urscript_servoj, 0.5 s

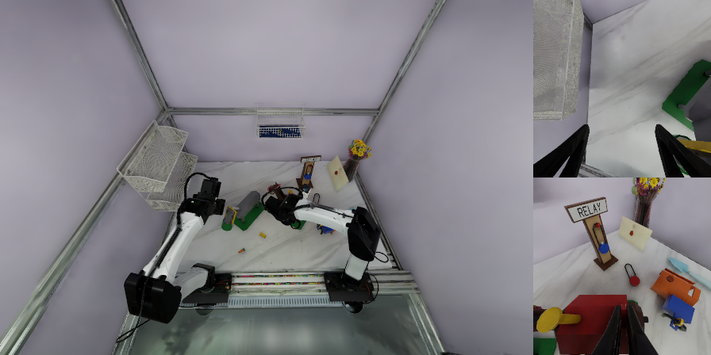R joints 55 103 80 -68 62 93, 310 -123 184, 70 -52 -48, -60 -80 -1, 6. L joints -11 65 58 -51 -23 1, 289 313 202, 56 29 -78, 0 -94 -35, 85. Camera -125 63 892, 63 -2 -77, -1 -100 1
servoj([0.9580, 1.8062, 1.4034, -1.1904, 1.0744, 1.6233]) # right
rq_move(239) # right
servoj([-0.1958, 1.1352, 1.0120, -0.8820, -0.4070, 0.0247]) # left
rq_move(27) # left

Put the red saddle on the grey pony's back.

servoj([0.9579, 1.7595, 1.5462, -1.3823, 1.0576, 1.6271]) # right
rq_move(255) # right
